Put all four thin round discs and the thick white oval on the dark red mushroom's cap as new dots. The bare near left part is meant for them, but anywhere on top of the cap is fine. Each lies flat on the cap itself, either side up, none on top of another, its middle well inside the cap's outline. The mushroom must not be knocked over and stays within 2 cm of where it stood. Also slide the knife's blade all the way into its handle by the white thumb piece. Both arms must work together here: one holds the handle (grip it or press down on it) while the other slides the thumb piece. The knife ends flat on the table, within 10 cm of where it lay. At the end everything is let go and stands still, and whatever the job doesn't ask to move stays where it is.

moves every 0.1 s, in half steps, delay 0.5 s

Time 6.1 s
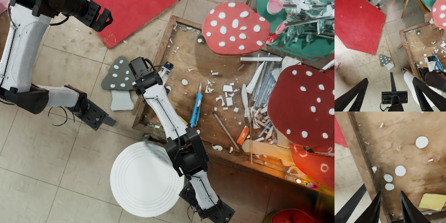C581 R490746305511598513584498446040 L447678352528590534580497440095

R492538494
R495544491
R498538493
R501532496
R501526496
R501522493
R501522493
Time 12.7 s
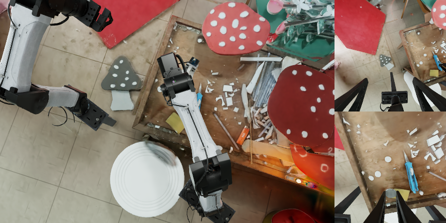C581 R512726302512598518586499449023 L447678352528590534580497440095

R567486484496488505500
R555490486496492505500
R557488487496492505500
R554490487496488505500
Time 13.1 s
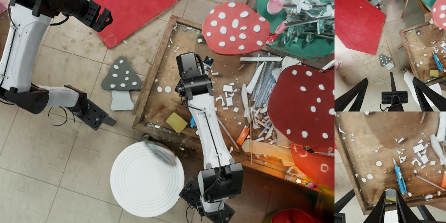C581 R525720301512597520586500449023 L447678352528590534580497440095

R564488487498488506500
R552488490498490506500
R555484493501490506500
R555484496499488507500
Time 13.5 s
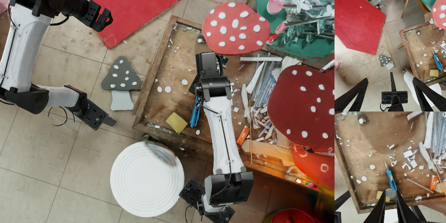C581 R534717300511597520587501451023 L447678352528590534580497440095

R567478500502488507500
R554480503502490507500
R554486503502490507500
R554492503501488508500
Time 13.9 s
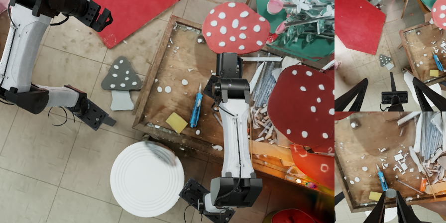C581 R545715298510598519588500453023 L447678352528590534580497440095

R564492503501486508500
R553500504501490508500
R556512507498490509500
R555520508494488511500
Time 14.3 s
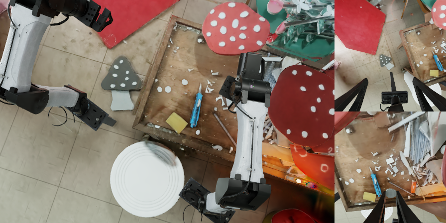C581 R557711297509597520589501455023 L447678352528590534580497440095

R567520513496486512500
R554520510497490510500
R555522506497488510500
R555524508496486512500
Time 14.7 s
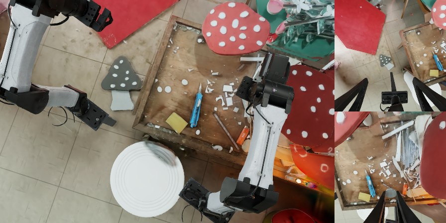C581 R568706296509597524590502457023 L447678352528590534580497440095

R568524514497486513500
R554528510497490513500
R552536506497490513500
R543538507497488513500
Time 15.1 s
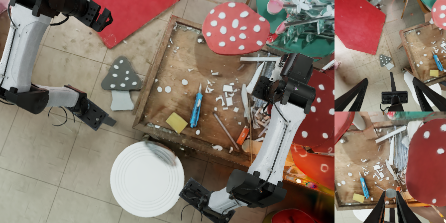C581 R580705296507597524591503459023 L447678352528590534580497440095

R547536515499488514500
R544540512499490514500
R532540508497492513500
R518544507497492513500
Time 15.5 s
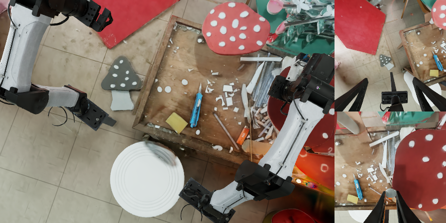C581 R593705296506597524592504462023 L447678352528590534580497440095

R510542510497492513500
R507544513500494513500
R510546513500496513500
R511546512500498513500
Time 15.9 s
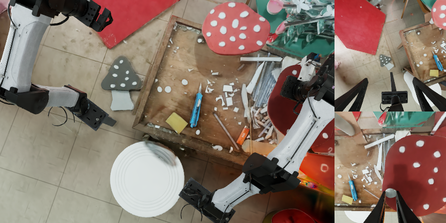C581 R601706297504597525594505465023 L447678352528590534580497440095

R513548513498498512500
R513550516498498512500
R510544516501498511500
R504536514501498511500
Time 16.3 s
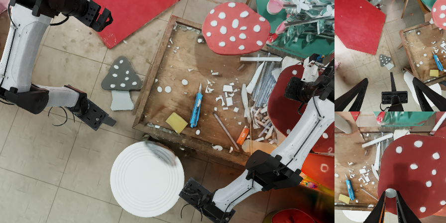C581 R603707297503597524594505467023 L447678352528590534580497440095

R501532514502498510500
R500532516502498510500
R500532516502500510500
R500532516502500510500
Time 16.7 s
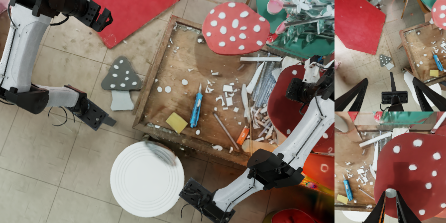C581 R605710297502597523594506468023 L447678352528590534580497440095

R500530513501500508500
R499526507499500507500
R497516503
R497504500
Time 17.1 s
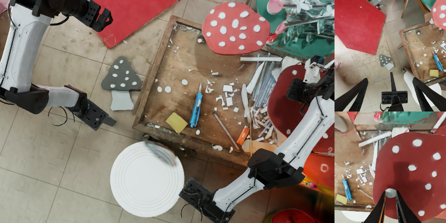C581 R605710297501597523595506468023 L447678352528590534580497440095

hold
hold
hold
R507504503505500497500
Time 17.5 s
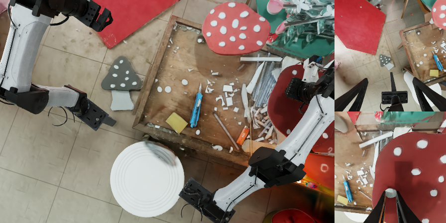C581 R605714299498597524594510468023 L447678352528590534580497440095

R514512508511500493500
R514512508511500493500
R512486510513500490500
R519476508510502485500
R516480503507502488500
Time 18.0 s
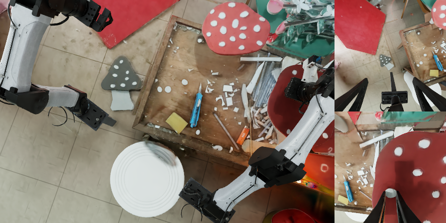C581 R605715299497597524594511468023 L447678352528590534580497440095

R514480499504502488520
R513480497503502490519
R513480497503502490513
R512486494502502491500
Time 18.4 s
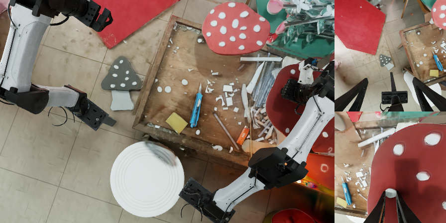C581 R605720300495596526594514469023 L447678352528590534580497440095

R493466497500494490500
R474448497500488490500
R444444499500478490500
R422438501500468490500
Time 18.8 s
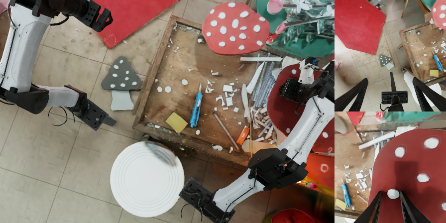C581 R605720301496596528594513469040 L447678352528590534580497440095

R401436505502462491500
R394448504502460491500
R395464500501462493500
R398474500498462493500
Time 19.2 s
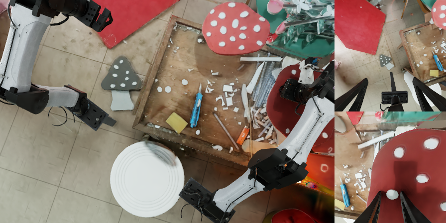C581 R605720300497596527595512471041 L447678352528590534580497440095

R428474503501472493500
R429476505503472493500
R425480501503472493500
R412480501503468493500
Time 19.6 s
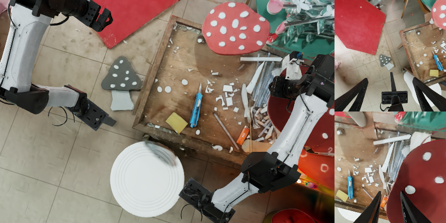C581 R592714302494596527599509487041 L447678352528590534580497440095

R427474508506472492500
R426478509508472491500
R425484507508472491500
R415488503505468491500
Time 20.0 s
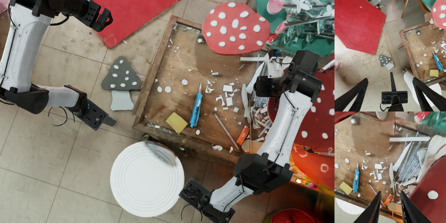C581 R578715302490597523600509503041 L447678352528590534580497440095

R430482507506472492500
R430484510506472492500
R430490507506474492500
R417496505505470491500
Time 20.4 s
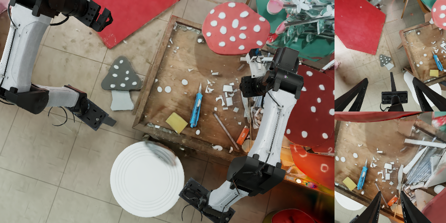C581 R567716303488597522598508515041 L447678352528590534580497440095

R428490503505474494500
R428490506506474492500
R431494506506474492500
R421502506506470492500
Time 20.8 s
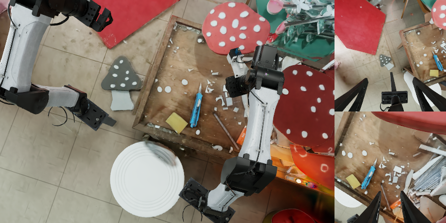C581 R556717305487597519595507529041 L447678352528590534580497440095

R432498504505474494500
R431504506505474494500
R433512507502474494500
R423524507501472493500
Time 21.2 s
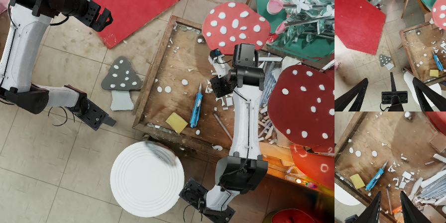C581 R543720306486598517590506542041 L447678352528590534580497440095

R434526506499474494500
R434538506498474493500
R435544507498474493500
R425550507498470493500
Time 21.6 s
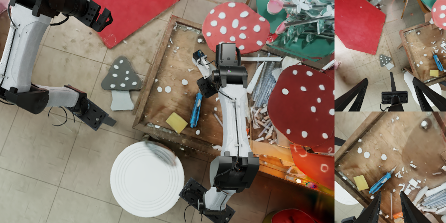C581 R533721307485598516585504553041 L447678352528590534580497440095

R435542504497474495500
R438546504497474495500
R441546506498474493500
R440548511501472493500
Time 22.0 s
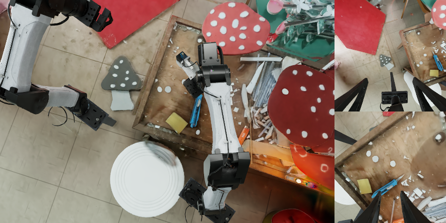C581 R521725308485598515577502564041 L447678352528590534580497440095

R440540511502474494500
R452534512504480495500
R466526514505486497500
R476524514505488497500
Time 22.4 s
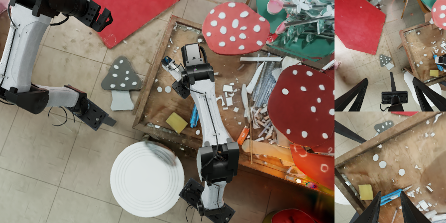C581 R512732308485598511569503572041 L447678352528590534580497440095

R478526511503490497500
R479526504501490496500
R479526501500492497500
R480522499500492497500
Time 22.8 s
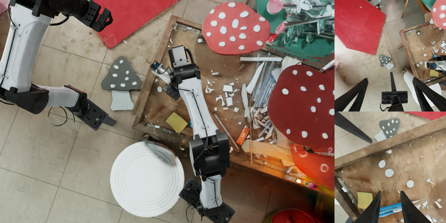C581 R505740308485599508561503579041 L447678352528590534580497440095

R481524498498492496500
R483528496498492496500
R484526495497492495500
R487518494498494496500
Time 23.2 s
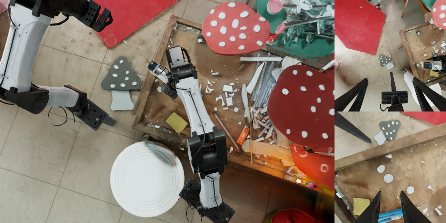C581 R503743310485598509559501581041 L447678352528590534580497440095

R491514492498494496500
R492510494498496496500
R493510492497496497500
R493510492497496497500
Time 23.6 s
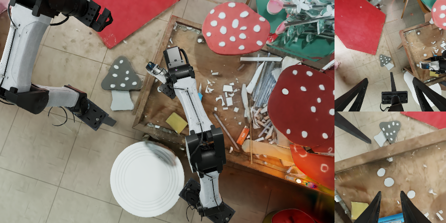C581 R501745310485598509557501582041 L447678352528590534580497440095

R493510492497496497500
R495508493
R498506496
hold
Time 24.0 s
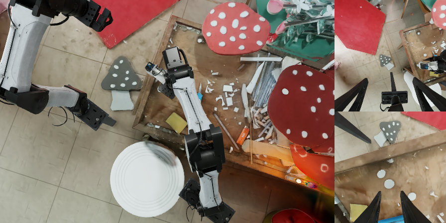C581 R501746310485598510557500582041 L447678352528590534580497440095

hold
hold
hold
hold
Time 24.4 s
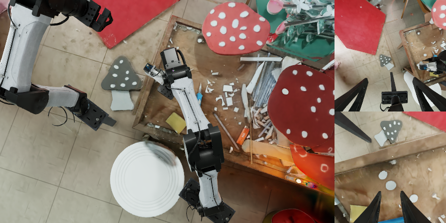C581 R499747310486599509555501583041 L447678352528590534580497440095

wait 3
R500496503
R500496503
R499508504
R499518507
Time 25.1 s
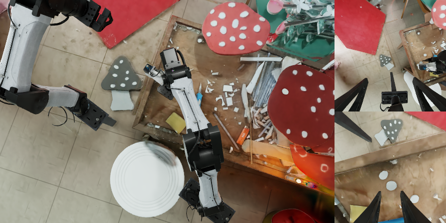C581 R499747309486599508555501584041 L447678352528590534580497440095

R499526507
R498532506
R499528504
R500526503
R501524498
R503522497
R503520497
R503518497
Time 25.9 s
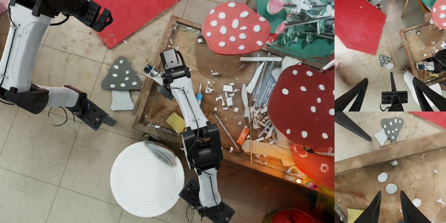C581 R499750310487599507555501584041 L447678352528590534580497440095

R503514497
R503514497
R503512497500500500494
R503512497500500500494
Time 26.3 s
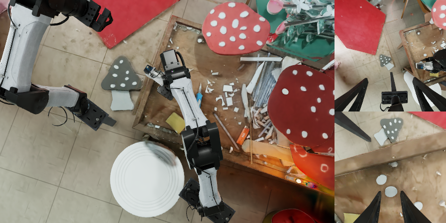C581 R499752310486599508555501584041 L447678352528590534580497440095

R503510497500500500489
R501506498500500500489
R500506497500500500489
R501506496500500500489
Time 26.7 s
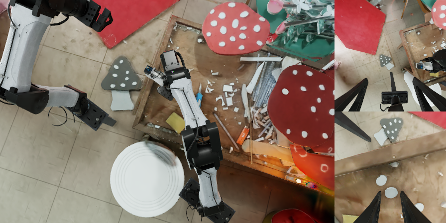C581 R499752310486599508555501584040 L447678352528590534580497440095

R503506497498500499489
R503506497498500499494
R503506497498500499494
R503506497498500499494
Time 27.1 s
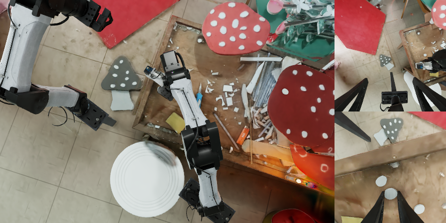C581 R499753310486599508555501584025 L447678352528590534580497440095

R503506497498500499504
R501504498
R501504498
R500490500
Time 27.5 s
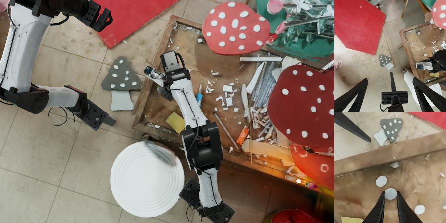C581 R499753310486599509555500584025 L447678352528590534580497440095

R500478500
R500456500
R500432503
R497434507
R495444509
R496458505
R497464503
R497464507
R495464509506500502500
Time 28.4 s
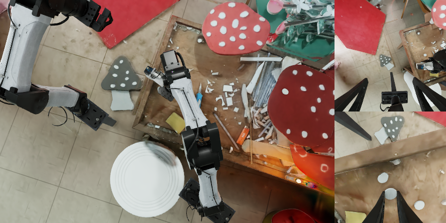C581 R500751309487599507555502584025 L447678352528590534580497440095

R494464511506500502500
R495470509506500502500
R498476506
R499484502
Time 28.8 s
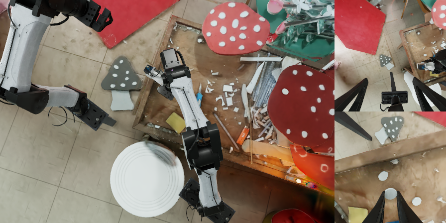C581 R500749309487599506555502584025 L447678352528590534580497440095

R499484502
R497486503
R499490502
R499496502
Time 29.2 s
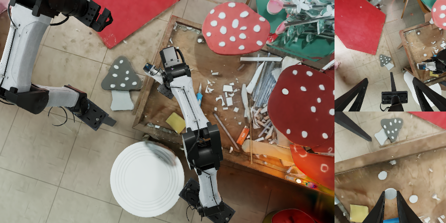C581 R500747310487599507555501584025 L447678352528590534580497440095

hold
R498504499
R498504499
R500504500
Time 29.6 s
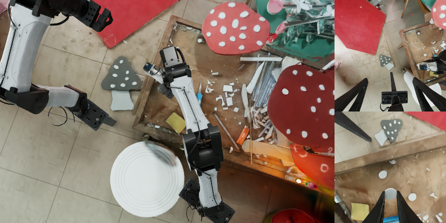C581 R499745310487599508555501584025 L447678352528590534580497440095

R500504497
R500504497
R500504497
R500504497
R500504497
R515482491500504500500
R531462484500506500500
R564436469502514501500
R592418459502522501500
R604424458502524501500
R594440463500524503500
R579460463497520503500
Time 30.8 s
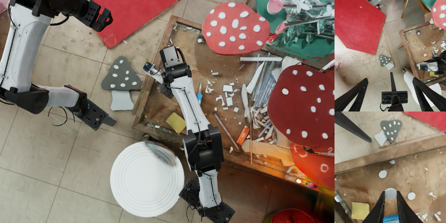C581 R500744310487599508555500584025 L447678352528590534580497440095

R551484469493512502500
R552486470493512502500
R559480468496512505500
R573472464496514505500
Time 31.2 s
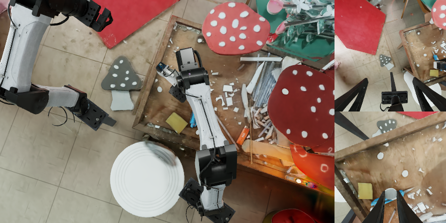C581 R513731305487598513563498578025 L447678352528590534580497440095

R558474472499510504500
R555474473499510504500
R556480468498510506500
R567478464496512505500
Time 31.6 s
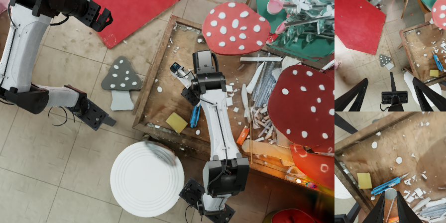C581 R522726301488598513569499572025 L447678352528590534580497440095

R557482471496510505500
R558482472498510506500
R558482472498508506500
R568478470498510506500
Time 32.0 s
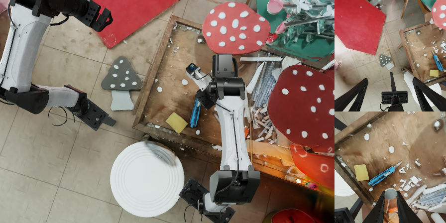C581 R533720297488598515575499566025 L447678352528590534580497440095

R556480476499508504500
R556476478501508506500
R559472481502508507500
R570468480504510508500
